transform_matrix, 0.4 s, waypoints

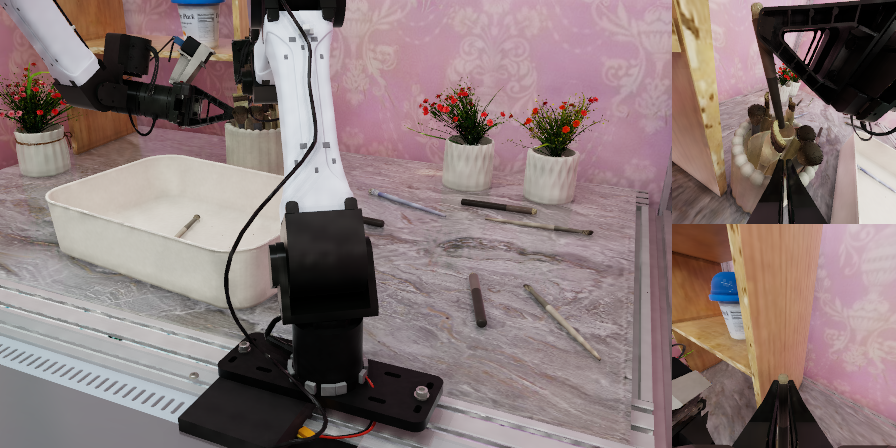R 527 63 228, 81 58 4, 58 -81 2, 10. L 468 96 132, 42 -89 -16, -84 -45 30, 4. Camera -438 -509 378, 84 38 -39, 41 -91 0
right matrix: -0.041 0.584 0.811 0.527 -0.007 -0.811 0.584 0.063 0.999 0.019 0.037 0.228; gripper: 0.010
left matrix: 0.340 -0.843 0.417 0.468 -0.009 -0.447 -0.895 0.096 0.940 0.300 -0.160 0.132; gripper: 0.004

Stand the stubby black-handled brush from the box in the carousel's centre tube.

right matrix: 0.099 0.580 0.809 0.515 0.065 -0.815 0.576 0.058 0.993 -0.004 -0.119 0.179; gripper: 0.008
left matrix: 0.393 -0.822 0.411 0.466 -0.018 -0.454 -0.891 0.096 0.919 0.343 -0.193 0.118; gripper: 0.005
